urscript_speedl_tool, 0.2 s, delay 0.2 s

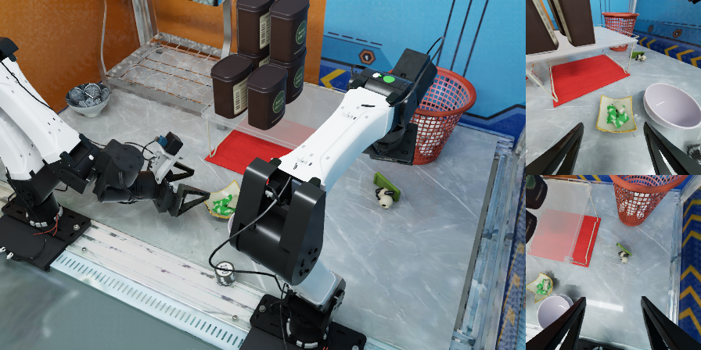R 208 577 680, 14 84 53, 96 1 -28, 72. L -137 705 729, 82 37 43, 47 -2 -88, 79. Camera 807, 0 68 73, 100 0 0

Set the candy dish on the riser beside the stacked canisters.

speedl(in_tool([0.011, -0.011, -0.028, -0.06, 0.07, 0.10]), a=5) # right
rq_move(59) # right
speedl(in_tool([-0.030, 0.008, 0.024, -0.03, -0.06, 0.05]), a=5) # left
rq_move(41) # left
